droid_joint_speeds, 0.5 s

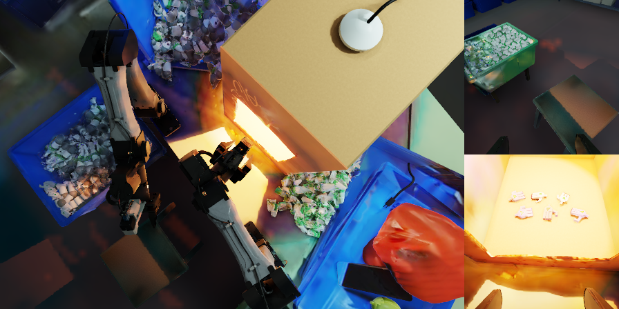R joints 88 88 64 -48 51 67, 144 -2 170, 79 16 -60, 20 -98 1, 68. L joints -125 70 35 10 0 0, -219 -4 173, -51 -74 -44, -82 57 -1, 55. Camera 79 -42 974, 4 6 -100, 80 -60 0

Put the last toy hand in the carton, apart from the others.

[0.00, -0.01, 0.00, 0.00, 0.00, 0.00, 0.25, 0.00, 0.00, 0.00, 0.00, 0.00, 0.00, 0.40]
